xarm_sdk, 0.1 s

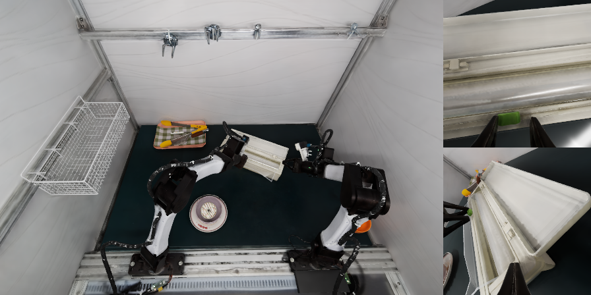R 409 -264 89, 54 72 -44, 39 -68 -62, 0. L 446 -45 93, 58 -40 -70, -60 -80 -4, 35. Camera -115 65 880, 62 -2 -78, -2 -100 0
right.set_servo_cartesian([409.1, -263.8, 89.2, -125.3, -40.5, -12.5])
right.set_gripper_position(0)
left.set_servo_cartesian([446.3, -45.4, 93.0, -176.8, -45.1, -39.1])
left.set_gripper_position(329)

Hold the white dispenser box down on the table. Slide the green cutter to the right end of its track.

right.set_servo_cartesian([404.1, -264.4, 80.5, -126.5, -38.2, -12.2])
right.set_gripper_position(1)
left.set_servo_cartesian([422.4, -102.3, 96.6, -181.8, -47.1, -37.5])
left.set_gripper_position(323)
